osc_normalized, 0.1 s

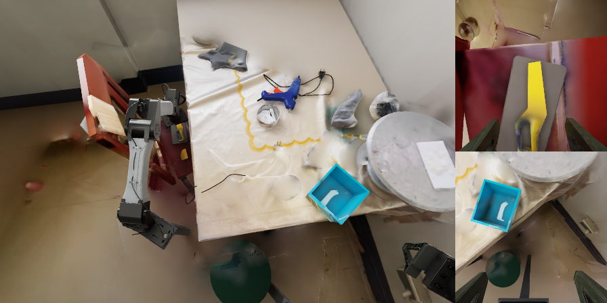R 271 -347 309, 47 1 -88, 1 -100 -1, 92. L 464 565 -193, 18 26 -95, 81 -59 -1, 70. Camera 94 32 801, 33 19 -92, 50 -86 0

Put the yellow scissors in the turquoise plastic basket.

[0.000, 0.000, 0.000, 0.000, 0.000, 0.000, -1.00, 0.000, 0.000, 0.000, 0.000, 0.000, 0.000, -0.48]
